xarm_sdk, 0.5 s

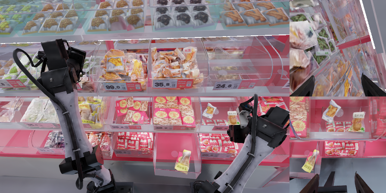R 161 -313 162, 64 -3 -77, -4 -100 0, 55. L 332 337 434, 94 16 -29, 33 -40 86, 74. Camera -240 34 750, 74 5 -67, 2 -100 -6
right.set_servo_cartesian([161.4, -312.9, 162.2, 179.9, -39.5, -2.3])
right.set_gripper_position(512)
left.set_servo_cartesian([331.6, 336.8, 434.0, 108.5, -25.3, 91.3])
left.set_gripper_position(689)

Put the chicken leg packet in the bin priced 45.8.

right.set_servo_cartesian([161.4, -313.0, 162.2, 179.9, -39.5, -2.3])
left.set_servo_cartesian([238.8, 233.5, 341.8, 128.5, -44.0, 58.8])
left.set_gripper_position(570)
